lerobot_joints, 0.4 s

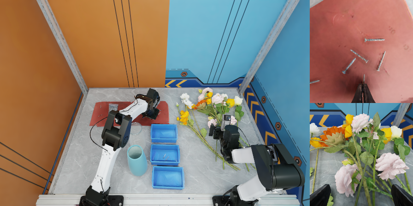R joints 3 91 20 45 11 2, 380 -314 84, 90 -14 -41, -13 -99 6, 94. L joints -25 138 111 -43 1 3, 495 80 18, 31 -15 -94, -46 -89 -1, 3. Camera -121 55 900, 63 1 -77, 0 -100 -1
{"right_j1.pos": 3.1, "right_j2.pos": 90.5, "right_j3.pos": 20.4, "right_j4.pos": 45.0, "right_j5.pos": 11.0, "right_j6.pos": 1.9, "right_grip.pos": 100, "left_j1.pos": -24.5, "left_j2.pos": 138.0, "left_j3.pos": 110.7, "left_j4.pos": -42.8, "left_j5.pos": 0.7, "left_j6.pos": 2.7, "left_grip.pos": 3}

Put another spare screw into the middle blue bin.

{"right_j1.pos": 3.1, "right_j2.pos": 90.5, "right_j3.pos": 20.4, "right_j4.pos": 45.0, "right_j5.pos": 11.0, "right_j6.pos": 1.9, "right_grip.pos": 100, "left_j1.pos": -24.4, "left_j2.pos": 133.4, "left_j3.pos": 113.8, "left_j4.pos": -51.6, "left_j5.pos": 1.6, "left_j6.pos": 2.9, "left_grip.pos": 0}
